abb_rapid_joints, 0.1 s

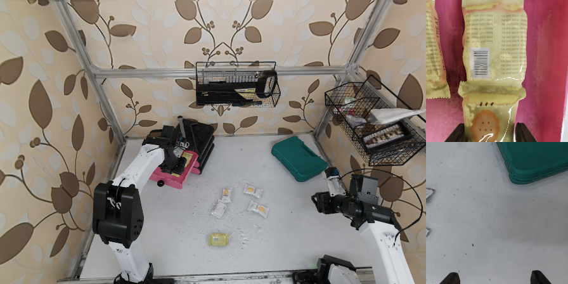R joints -19 47 42 -48 -15 -19, 235 -339 180, 64 5 -76, 8 -100 0, 55. L joints -12 102 88 -56 3 9, 401 209 163, 32 -12 -94, -38 -93 0, 38. Camera -127 76 870, 69 -2 -72, -4 -100 0
T_ROB_R: MoveAbsJ [-18.8,46.5,42.2,-47.6,-14.7,-18.5], vmax, fine, tool0;
T_ROB_R: g_MoveTo 55.2;
T_ROB_L: MoveAbsJ [-12.1,102.4,88.1,-56.2,3.2,8.9], vmax, fine, tool0;
T_ROB_L: g_MoveTo 37.9;

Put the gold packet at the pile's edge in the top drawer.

T_ROB_R: g_MoveTo 55.4;
T_ROB_L: MoveAbsJ [-12.1,102.4,88.1,-56.2,3.3,8.9], vmax, fine, tool0;
T_ROB_L: g_MoveTo 36.4;
